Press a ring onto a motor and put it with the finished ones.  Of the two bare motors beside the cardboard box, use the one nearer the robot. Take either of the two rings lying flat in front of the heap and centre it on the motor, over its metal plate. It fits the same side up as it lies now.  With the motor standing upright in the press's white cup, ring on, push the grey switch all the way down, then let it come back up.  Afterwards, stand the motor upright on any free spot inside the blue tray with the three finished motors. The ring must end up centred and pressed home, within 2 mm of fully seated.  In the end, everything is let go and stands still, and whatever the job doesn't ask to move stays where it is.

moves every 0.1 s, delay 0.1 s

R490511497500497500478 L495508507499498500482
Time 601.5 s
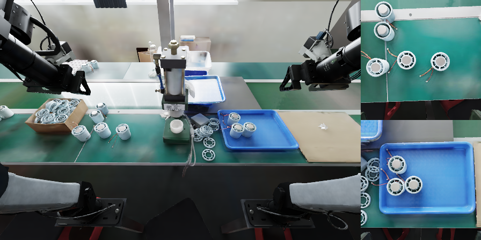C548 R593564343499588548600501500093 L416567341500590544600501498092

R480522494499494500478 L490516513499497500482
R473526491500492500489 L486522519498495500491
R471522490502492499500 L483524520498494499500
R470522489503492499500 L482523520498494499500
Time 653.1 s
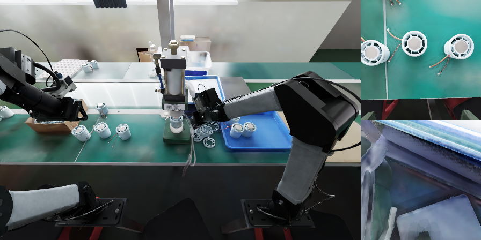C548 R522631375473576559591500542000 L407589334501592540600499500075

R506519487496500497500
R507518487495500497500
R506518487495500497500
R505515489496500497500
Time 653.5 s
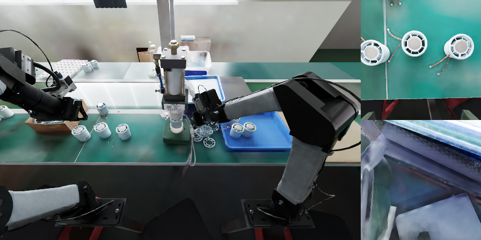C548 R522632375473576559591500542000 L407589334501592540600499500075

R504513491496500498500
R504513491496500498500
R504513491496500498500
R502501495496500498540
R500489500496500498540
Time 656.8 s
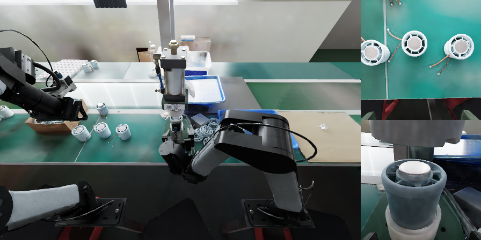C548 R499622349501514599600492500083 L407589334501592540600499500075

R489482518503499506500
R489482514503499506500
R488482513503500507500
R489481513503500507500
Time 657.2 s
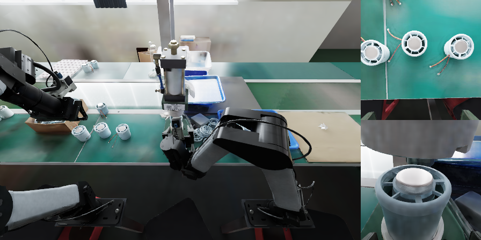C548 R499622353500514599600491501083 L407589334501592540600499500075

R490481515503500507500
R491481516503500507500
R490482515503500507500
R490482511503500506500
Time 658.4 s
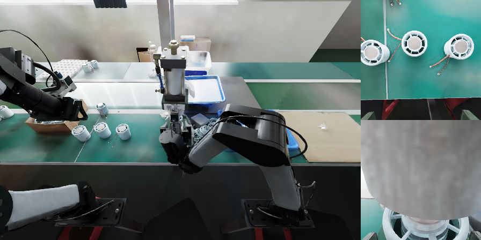C548 R496619357500513599600496501083 L407589334501592540600499500075

R500495501
R499496500
R499496500
R499496500
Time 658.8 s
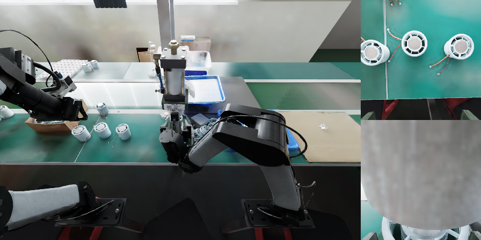C548 R496618358500512599600497501083 L407589334501592540600499500075

R499497500
R500497500
R500497500
R500497500
R500498500
R500497500
R500497500
R500498500
R500498500
hold
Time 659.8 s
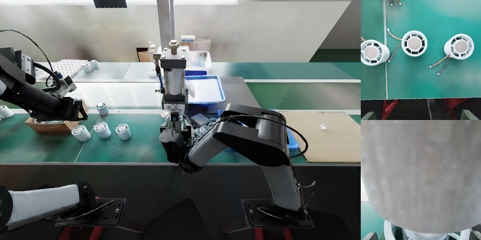C548 R496618358499512599600497501083 L407589334501592540600499500075

hold
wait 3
R500500500500501499460
R500500500500500499460
R500500500500500500480
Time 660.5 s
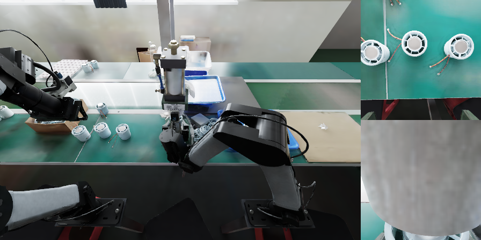C548 R496617358500512599600497501053 L407589334501592540600499500075

R500500499500500500490
R500500499500500500490
R500500499500500500490
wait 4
R500496498504500500490
R500491497509500500490
R500492494510500498490
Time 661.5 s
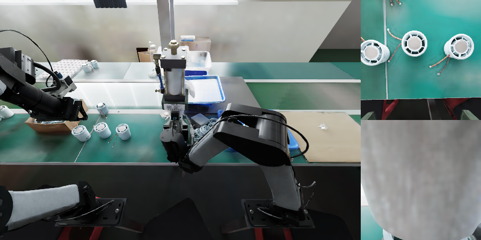C548 R496615358499509600600500501053 L407589334501592540600499500075

R502494493509502494490
R503496487505502493490
R503498482501502493490
R501502476497501494490
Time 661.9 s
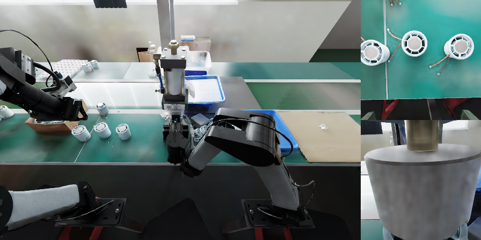C548 R496612356500499600600500500053 L407589334501592540600499500075

R501502472496500496490
R502499470496501500490
R504499468495501502490
R508498464493501503490
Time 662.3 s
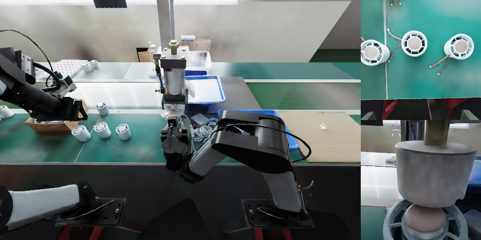C548 R495612349499503600600493501053 L407589334501592540600499500075

R512494461492500506490
R525490473495498510490
R536489486498497513490
R543496495497494507490
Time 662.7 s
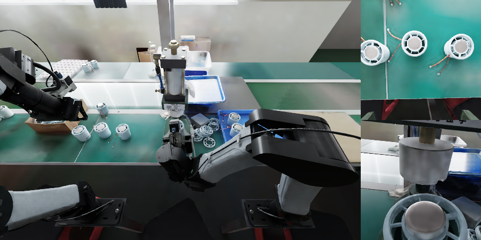C548 R501607337495511599600495505053 L407589334501592540600499500075

R532504500497495502490
R531504504497494501490
R532505505497491499490
R541504506497490498490
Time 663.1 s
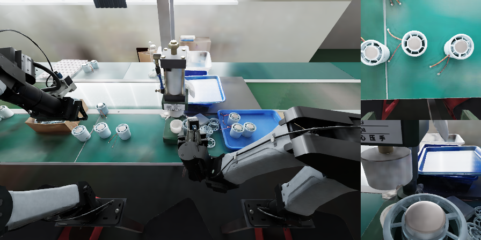C548 R513606338490513599599499510053 L407589334501592540600499500075

R528503504497491497490
R525506504497491497490
R528509506497490496490
R538510509497490496490
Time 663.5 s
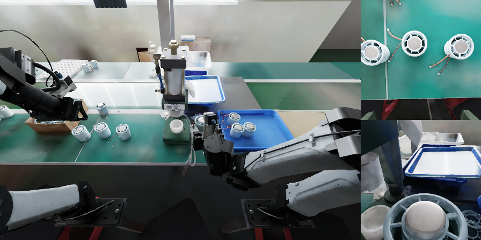C548 R525605341485515598599500515053 L407589334501592540600499500075

R525508505498491497490
R521508506498490497490
R524512508498489496490
R533512511498490497490
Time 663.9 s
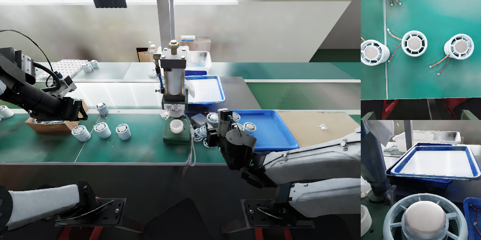C548 R536604345481516597598500519053 L407589334501592540600499500075

R519511506498489497490
R516511505498488497490
R519511507498487498490
R528512510497488498490
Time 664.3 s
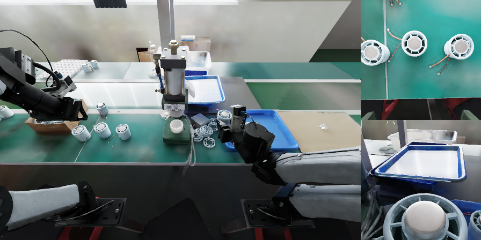C548 R549605351479517596598500521053 L407589334501592540600499500075

R516510505498488498490
R513510504498486499490
R517512505497486499490
R526514509497488499490
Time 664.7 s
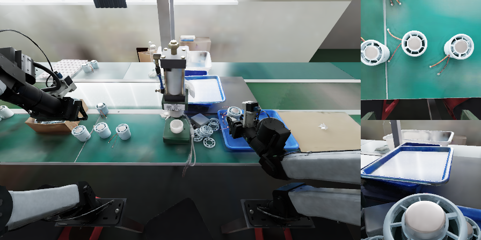C548 R559605355476516596597500525053 L407589334501592540600499500075

R512514505497487499490
R511509507498486499490
R516504512499487499490
R526501517500488500490
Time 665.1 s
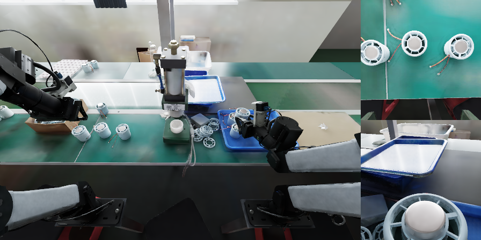C548 R571609358471520594596501529053 L407589334501592540600499500075

R515502512500488500490
R515504511500488500490
R519504512500488500490
R529505516500489500490
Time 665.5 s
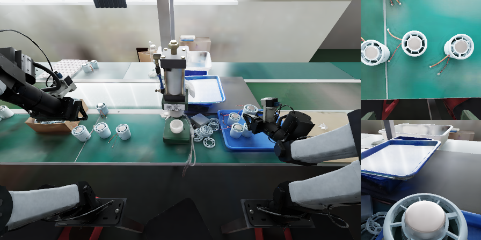C548 R579609363467520592594501534053 L407589334501592540600499500075

R519504511500489500490
R517511510500489500490
R519516510500489501490
R528522514499491501490
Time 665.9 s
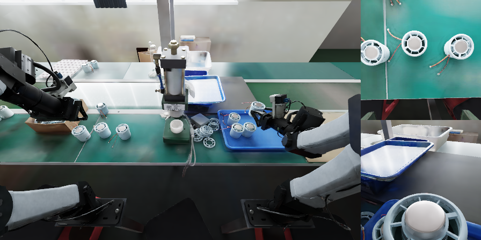C548 R591610368461519590592501539053 L407589334501592540600499500075

R519515509500492501490
R514521507501492500490
R512531506500492501490
R514538507499494501490
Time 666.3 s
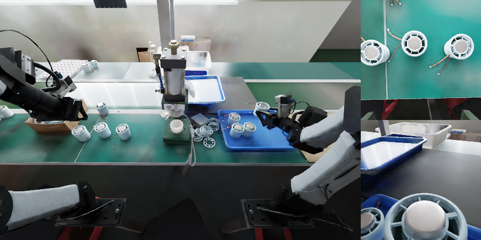C548 R598616372458519589590500543053 L407589334501592540600499500075

R511534504498495501490
R506528502500495501490
R503524501500496501490
R501526499499497502490
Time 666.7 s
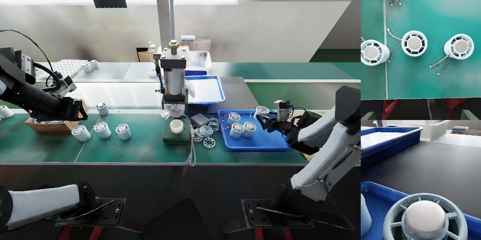C548 R602624374456519588590500544053 L407589334501592540600499500075

R500523499499497502490
R500519499499497502490
R499518498499497502490
R499517497499498501490
